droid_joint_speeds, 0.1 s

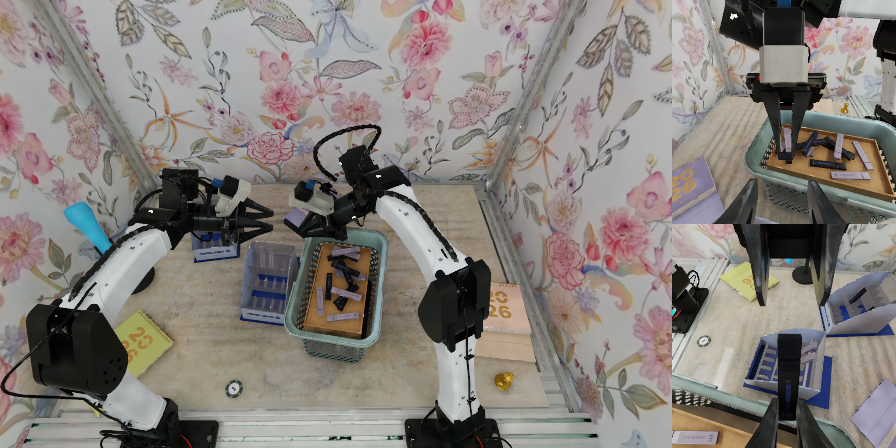R joints 25 117 120 -66 -51 -56, 363 12 264, -7 83 -55, 100 8 0, 13. L joints -8 94 82 -27 73 38, 359 87 305, 9 -98 -19, -100 -9 -1, 35. Camera -123 -61 884, 63 0 -78, 0 -100 -1

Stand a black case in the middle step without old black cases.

[0.00, 0.01, 0.05, 0.04, -0.05, -0.07, 0.93, 0.00, 0.01, 0.01, -0.01, 0.00, 0.00, 0.63]
